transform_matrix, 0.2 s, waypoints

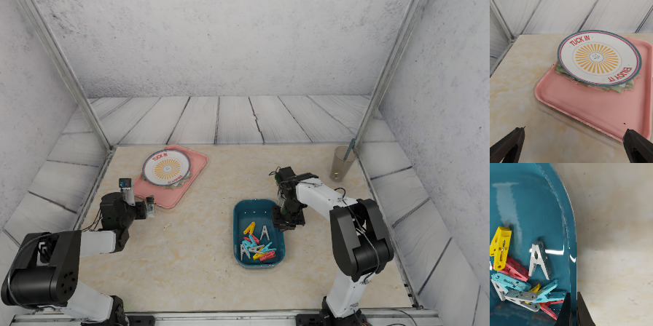R 284 -181 59, -3 17 -99, 2 -99 -17, 4. L 390 326 89, 89 5 -45, 4 -100 -2, 93. Camera -153 -57 875, 67 0 -74, -1 -100 0
right matrix: 0.999 0.025 -0.027 0.284 0.029 -0.985 0.168 -0.181 -0.022 -0.168 -0.985 0.059; gripper: 0.004
left matrix: 0.455 0.044 0.890 0.390 0.003 -0.999 0.047 0.326 0.891 -0.019 -0.454 0.089; gripper: 0.093

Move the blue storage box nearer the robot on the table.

right matrix: 0.999 0.025 -0.026 0.283 0.029 -0.985 0.167 -0.181 -0.022 -0.168 -0.986 0.066; gripper: 0.001
left matrix: 0.454 0.044 0.890 0.390 0.003 -0.999 0.047 0.326 0.891 -0.018 -0.454 0.089; gripper: 0.094
